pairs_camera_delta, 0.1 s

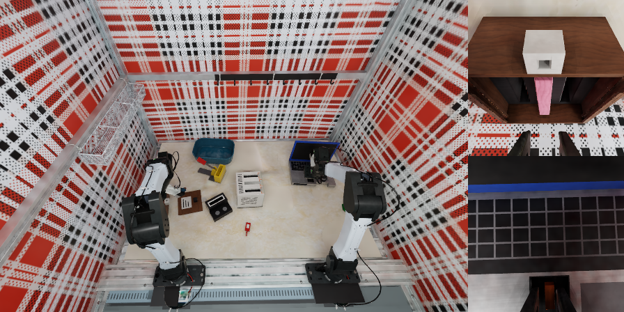R 415 97 1052, 4 19 98, 100 5 -5, 14. L -360 184 863, -50 61 62, 14 76 -63, 24. Camera 896, 0 -65 -76

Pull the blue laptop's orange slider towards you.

R: position x=+3 y=+0 z=+1 rotation rx=+0.4 ry=+0.4 rz=+0.0 grip=-1 | L: position x=+0 y=+0 z=+0 rotation rx=+0.1 ry=+0.0 rz=+0.0 grip=-1
